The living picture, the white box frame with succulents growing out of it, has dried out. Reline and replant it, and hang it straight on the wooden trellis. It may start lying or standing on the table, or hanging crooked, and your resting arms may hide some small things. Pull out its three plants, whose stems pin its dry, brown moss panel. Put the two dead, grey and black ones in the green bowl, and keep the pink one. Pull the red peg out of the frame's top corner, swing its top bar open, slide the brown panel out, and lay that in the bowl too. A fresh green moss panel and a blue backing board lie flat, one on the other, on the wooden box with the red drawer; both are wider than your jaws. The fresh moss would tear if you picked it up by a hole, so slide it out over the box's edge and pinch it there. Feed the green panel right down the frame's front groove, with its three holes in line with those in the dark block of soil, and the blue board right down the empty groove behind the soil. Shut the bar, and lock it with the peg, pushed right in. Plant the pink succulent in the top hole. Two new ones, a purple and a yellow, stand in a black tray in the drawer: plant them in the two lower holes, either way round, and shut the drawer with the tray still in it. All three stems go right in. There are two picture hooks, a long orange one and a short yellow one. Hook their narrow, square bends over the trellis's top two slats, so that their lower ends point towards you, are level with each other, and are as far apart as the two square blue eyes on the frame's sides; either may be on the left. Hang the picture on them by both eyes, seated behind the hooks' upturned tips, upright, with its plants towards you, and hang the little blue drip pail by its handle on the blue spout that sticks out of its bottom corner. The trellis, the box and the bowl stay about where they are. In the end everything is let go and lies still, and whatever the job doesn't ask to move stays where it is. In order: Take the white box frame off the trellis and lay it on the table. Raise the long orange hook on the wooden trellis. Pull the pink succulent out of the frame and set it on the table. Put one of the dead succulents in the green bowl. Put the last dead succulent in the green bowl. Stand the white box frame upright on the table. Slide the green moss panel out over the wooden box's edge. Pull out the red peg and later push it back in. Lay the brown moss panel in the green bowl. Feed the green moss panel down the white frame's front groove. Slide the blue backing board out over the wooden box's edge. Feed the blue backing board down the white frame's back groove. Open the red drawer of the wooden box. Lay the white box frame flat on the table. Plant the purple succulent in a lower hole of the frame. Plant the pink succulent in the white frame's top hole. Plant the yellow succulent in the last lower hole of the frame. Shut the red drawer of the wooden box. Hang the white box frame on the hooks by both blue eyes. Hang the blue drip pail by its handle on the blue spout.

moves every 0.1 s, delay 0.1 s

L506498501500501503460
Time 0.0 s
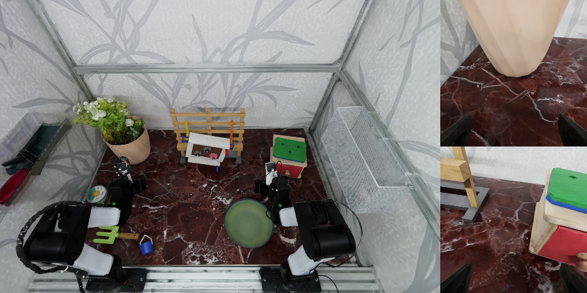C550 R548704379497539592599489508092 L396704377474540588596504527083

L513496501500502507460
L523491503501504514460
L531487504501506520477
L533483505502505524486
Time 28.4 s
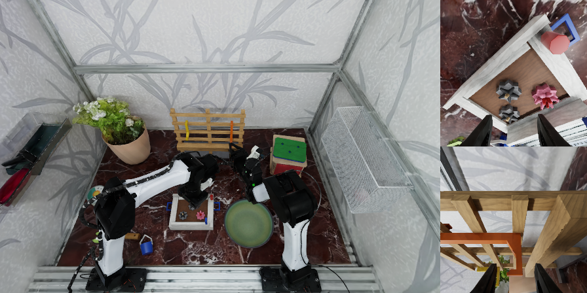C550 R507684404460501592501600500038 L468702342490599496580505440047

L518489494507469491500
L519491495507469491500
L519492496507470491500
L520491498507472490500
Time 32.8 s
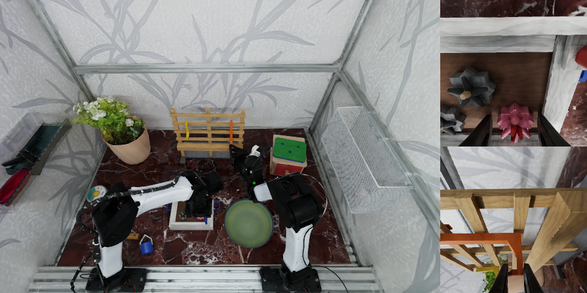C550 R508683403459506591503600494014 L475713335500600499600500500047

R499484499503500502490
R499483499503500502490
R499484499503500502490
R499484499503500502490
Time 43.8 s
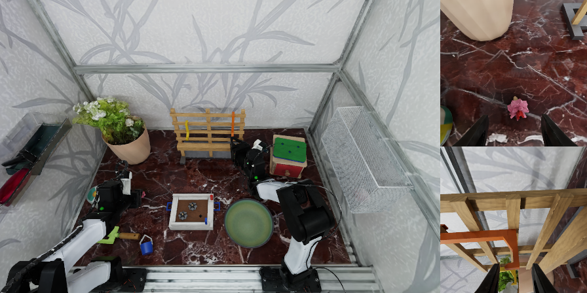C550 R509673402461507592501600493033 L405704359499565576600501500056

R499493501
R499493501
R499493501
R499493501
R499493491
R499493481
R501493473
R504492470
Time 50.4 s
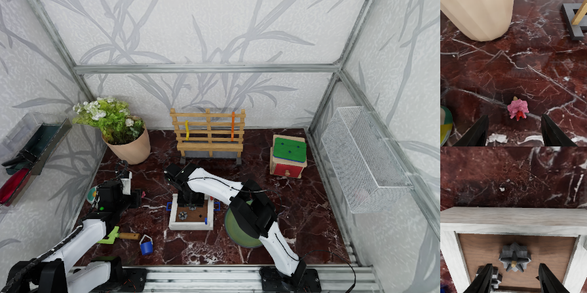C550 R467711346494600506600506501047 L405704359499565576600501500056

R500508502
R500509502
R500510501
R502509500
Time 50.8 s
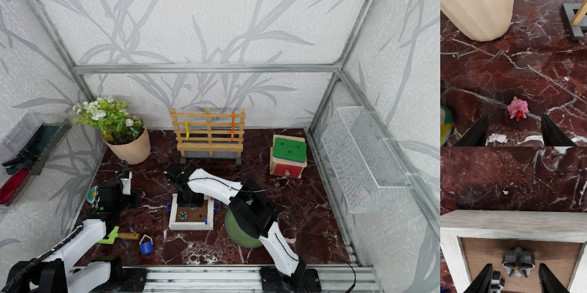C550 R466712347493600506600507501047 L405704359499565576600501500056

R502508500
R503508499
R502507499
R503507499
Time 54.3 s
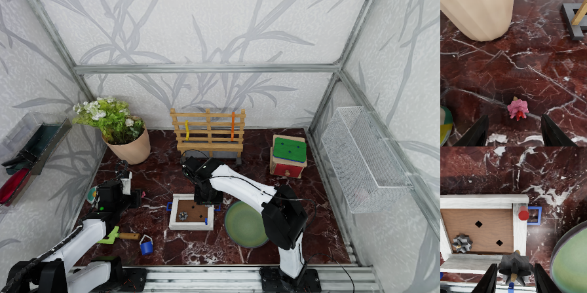C550 R488696341496600507600504499037 L405704359499565576600501500056

R533474493506499500490
R532477493507499500490
R534485490507498499490
R544491485506498498490
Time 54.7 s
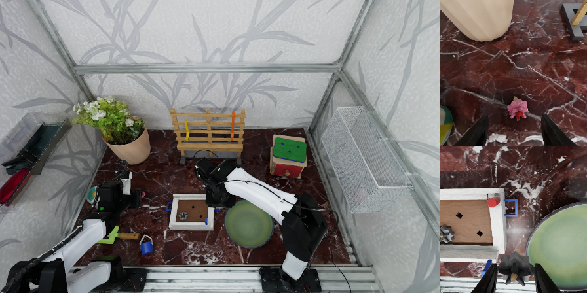C550 R499693337497600510600503499037 L405704359499565576600501500056

R533488491507499500490
R529489493508499501490
R529495492508498500490
R537502487507499499490
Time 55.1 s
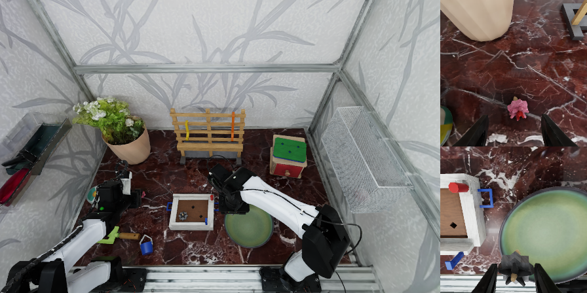C550 R510694331499599512600501499037 L405704359499565576600501500056

R528498492507499500490
R524501494508499501490
R523507494508498501490
R529515490507499500490
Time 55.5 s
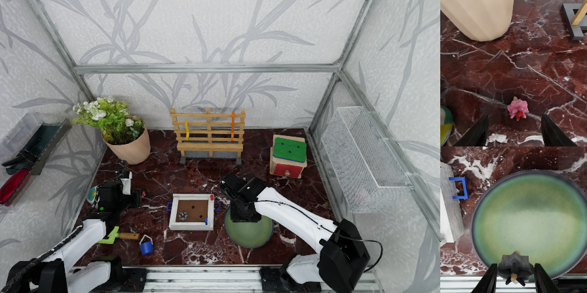C550 R521699325501599513600499499037 L405704359499565576600501500056

R520506496507499500490
R510507502507499501490
R504510506507498502490
R505515504506499501490
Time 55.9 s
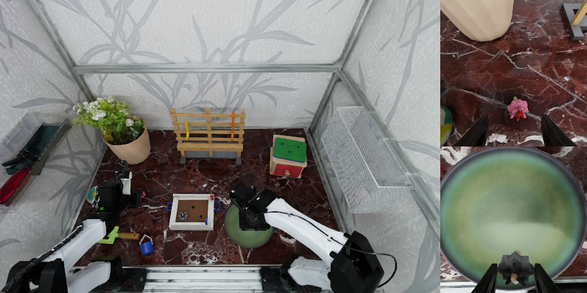C550 R526704323503599514600498499037 L405704359499565576600501500056

R505510504506499501490
R500505508507499503490
R498503510508499503490
R497502509507499503490
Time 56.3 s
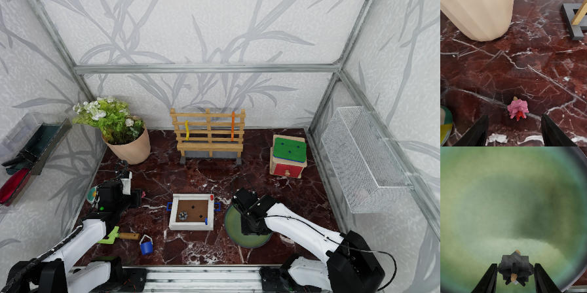C550 R528710321503599515600497499037 L405704359499565576600501500056

R497501509506499502490
R497499509506499502490
R498500508505499501490
R499502507505499501490
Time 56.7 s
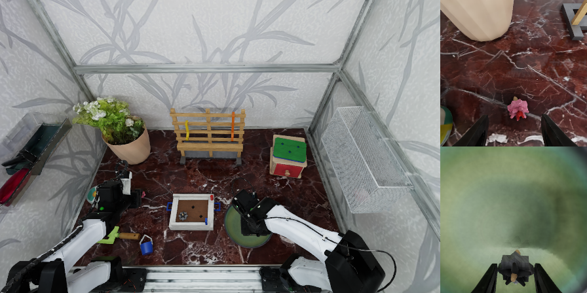C550 R527712322502599516600498499037 L405704359499565576600501500056

R499502506504499501490
R499500506504499500490
R499497506504499500490
R499496506504500500490
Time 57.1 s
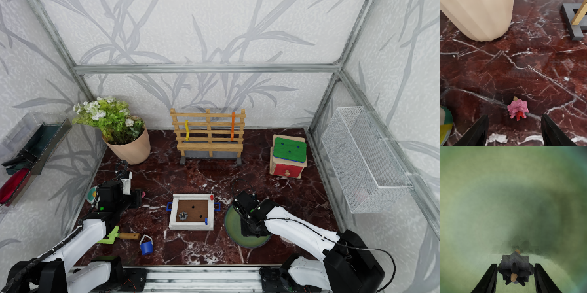C550 R527714322501599517600499500037 L405704359499565576600501500056

R499496506504499500490
R499496505503499500490
R500496505503500500490
R500496504
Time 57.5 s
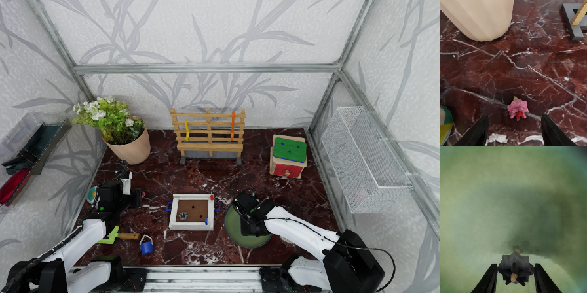C550 R527714323502598518600498500037 L405704359499565576600501500056

R499496503
R499496503
R498496502
R498497502
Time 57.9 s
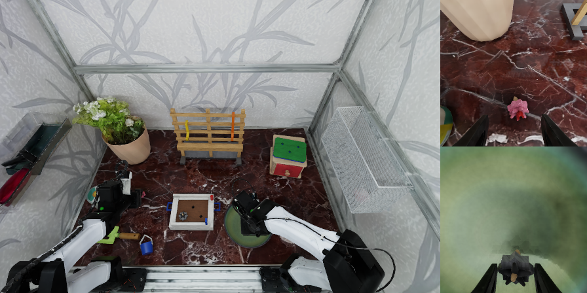C550 R528713323502598519600498499037 L405704359499565576600501500056

R498497502
R498497502
R499498501
R498498501
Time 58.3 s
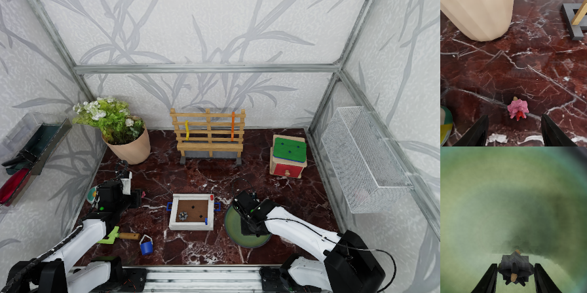C550 R528713323502598520600498499037 L405704359499565576600501500056

R499498501
R499499501
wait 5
R500500500500499500519
R500500500500499500519
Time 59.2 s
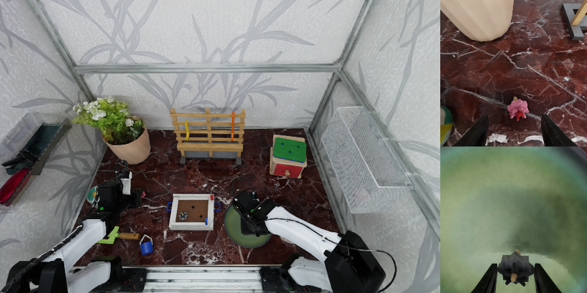C550 R527713324502598520600498500045 L405704359499565576600501500056

R500500500500500500518
hold
hold
hold
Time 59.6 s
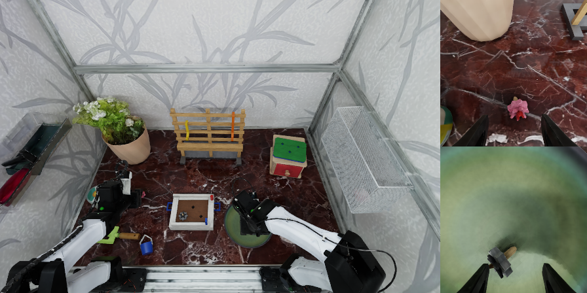C550 R527713324502598520600498500055 L405704359499565576600501500056

hold
hold
hold
R499489499
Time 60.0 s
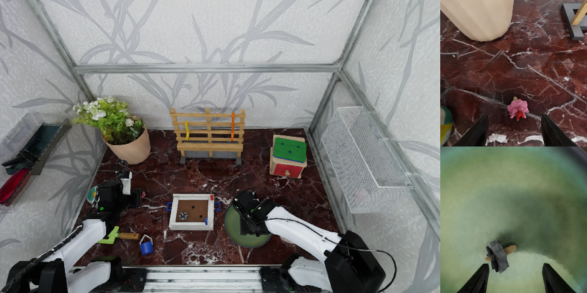C550 R527713324502598520600498500055 L405704359499565576600501500056

R499479498500499500500
R499463496
R503455493
R506462489497500498500
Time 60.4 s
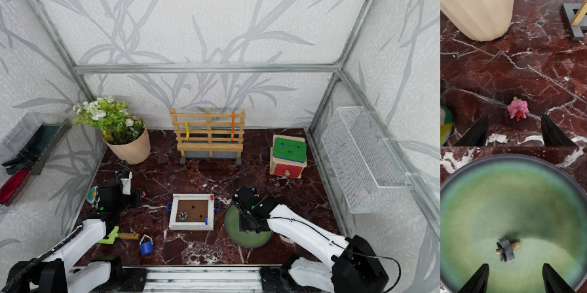C550 R525700326497597525600503501055 L405704359499565576600501500056

R509474487495500496500
R500489488493500495492
R488495491493500496492
R473496497493500498500
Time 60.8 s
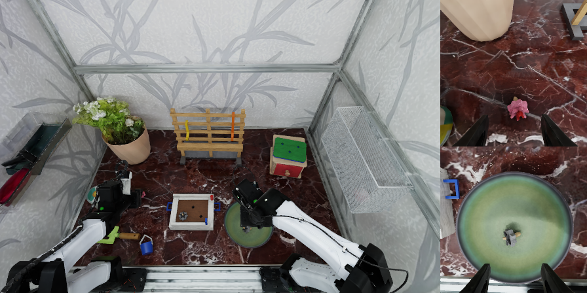C550 R524693325498597523600502502048 L405704359499565576600501500056

R465496500494501499500
R461495502494502500500
R473498500494503500500
R473499499494503500500
